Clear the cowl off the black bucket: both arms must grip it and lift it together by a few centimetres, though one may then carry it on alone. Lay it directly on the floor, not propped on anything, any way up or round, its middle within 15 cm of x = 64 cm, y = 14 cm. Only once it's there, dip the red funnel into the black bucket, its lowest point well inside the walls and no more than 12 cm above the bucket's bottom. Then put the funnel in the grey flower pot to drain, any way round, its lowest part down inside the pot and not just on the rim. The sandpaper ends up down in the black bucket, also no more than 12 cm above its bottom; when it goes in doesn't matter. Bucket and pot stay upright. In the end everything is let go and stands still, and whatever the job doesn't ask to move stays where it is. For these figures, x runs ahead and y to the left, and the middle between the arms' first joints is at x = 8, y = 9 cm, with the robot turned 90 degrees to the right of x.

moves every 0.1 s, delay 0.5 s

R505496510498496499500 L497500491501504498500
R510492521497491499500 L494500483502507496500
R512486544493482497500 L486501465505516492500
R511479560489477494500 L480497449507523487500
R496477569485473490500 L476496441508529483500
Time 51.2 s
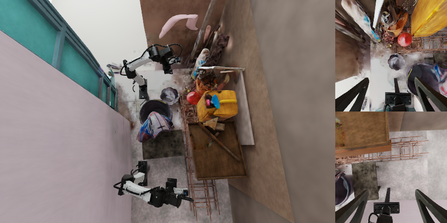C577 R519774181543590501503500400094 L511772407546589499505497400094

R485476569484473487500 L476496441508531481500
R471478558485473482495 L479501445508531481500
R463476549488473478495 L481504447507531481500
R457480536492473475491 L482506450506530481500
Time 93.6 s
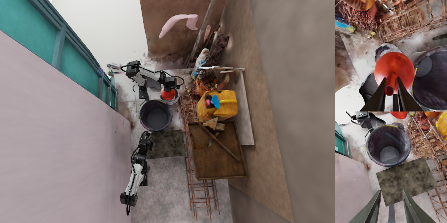C577 R465808264512584553598499479044 L511838388525597492480497402021

L518536499498504492500
L517518500498503492500
L513509499498503494500
L506505499498503497500
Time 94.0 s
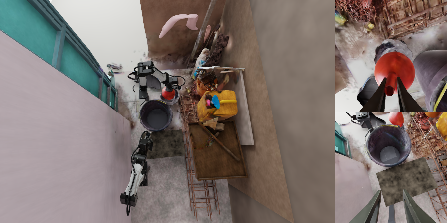C577 R465808264512584553598499479044 L512862393519598491478495403021

L500507499498503500500
L496508498498503501500
L495508498498503502500
L495507499498503502500
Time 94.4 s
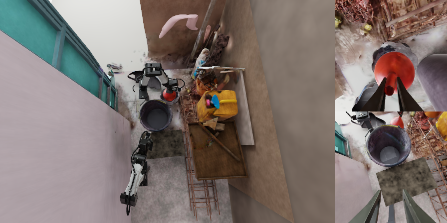C577 R465808264512584553598499479044 L516869393527596491477498403021

L496505499
L498502499
hold
hold
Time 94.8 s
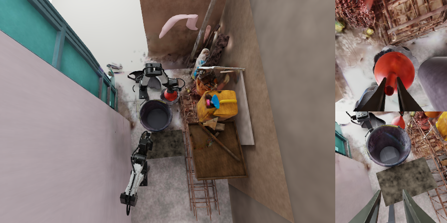C577 R465808264512584553598499479044 L517870393528596490476497403021

hold
hold
L499508500
L499516500
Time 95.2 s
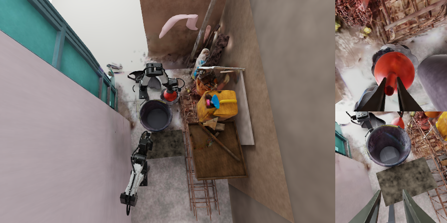C577 R465808264512584553598499479044 L516871393526596489474496404021

L499525500
L501529499
L504527500
L508523500501500496500
L510515500501500496500
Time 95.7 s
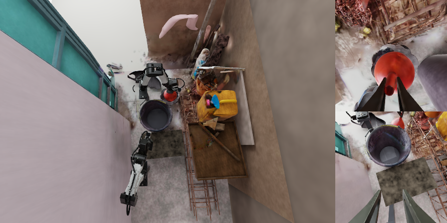C577 R465808264512584553598499479044 L516873393526596488474495404021

L511510500501500496500
L511503501501499496529
L510500501501499497529
L508500501501499498518
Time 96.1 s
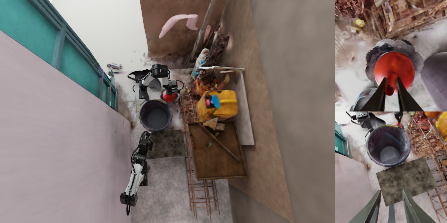C577 R465808264512584553598499479044 L513884392522597488474494404021

L507499501
L506500501
L506500502
L504493502
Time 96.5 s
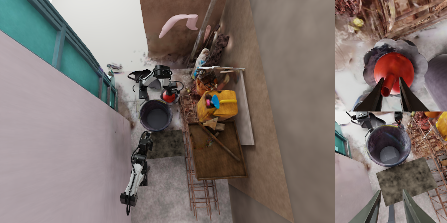C577 R465808264512584553598499479044 L514886392525596488474495404049

L502487502
L496470504
L491453505
L488435505500499498500
L484429504500500499500
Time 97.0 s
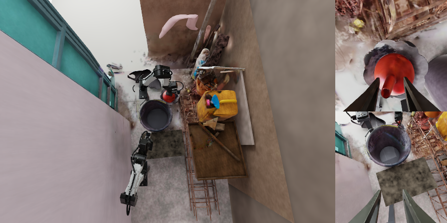C577 R465808264512584553598499479044 L514886392525596488474495404049

L479435503
L474443500499501505500
L473461499498501508500
L479470499498501507500
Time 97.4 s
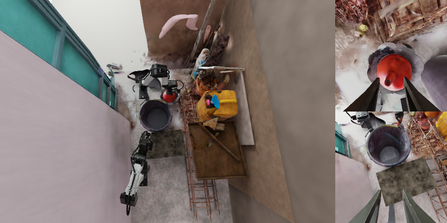C577 R465808264512584553598499479044 L516874393530595489474497403049

L487482499498501505500
L491488499499501503500
L495491499
L498490500
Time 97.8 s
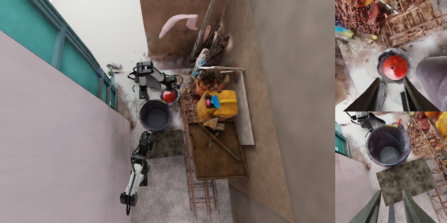C577 R465808264512584553598499479044 L514854394534593489475498403049

L501490500
L502489500
L503490500
L502493500
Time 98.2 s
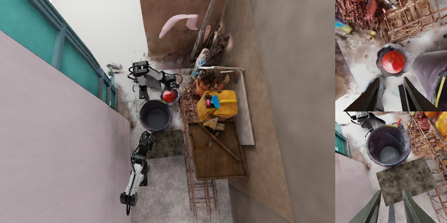C577 R465808264512584553598499479044 L511852394529595489475496403049

L501497500
hold
hold
hold
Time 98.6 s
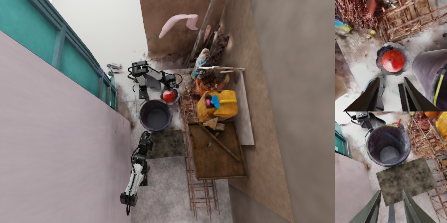C577 R465808264512584553598499479044 L511850394530595488475496403049

hold
hold
hold
hold
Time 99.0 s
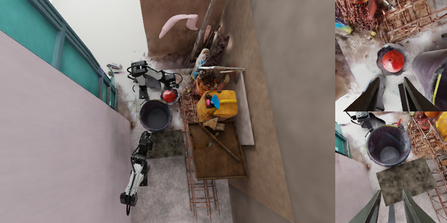C577 R465808264512584553598499479044 L511850394530595488474496403049

hold
hold
hold
hold
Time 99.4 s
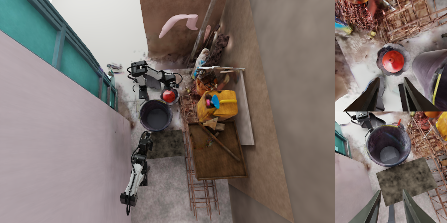C577 R465808264512584553598499479044 L511849394530595488474496403049

hold
hold
hold
hold
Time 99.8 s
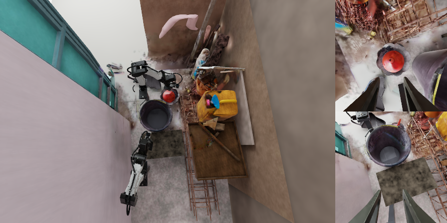C577 R465808264512584553598499479044 L511849394530595488474496403049

done
